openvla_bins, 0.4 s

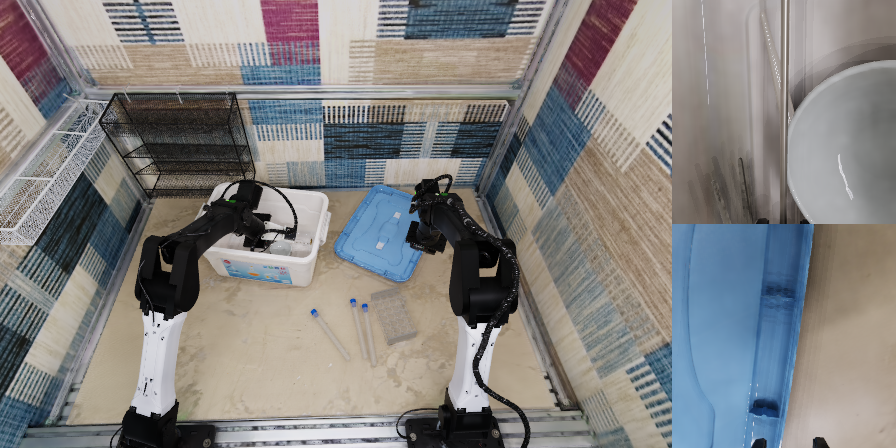R 246 70 1000, 9 45 89, 93 27 -23, 22. L -199 45 1069, 26 31 91, -15 95 -28, 14. Camera 886, 0 -63 -77

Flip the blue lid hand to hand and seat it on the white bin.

128 128 128 128 128 128 60 126 113 106 129 128 128 37
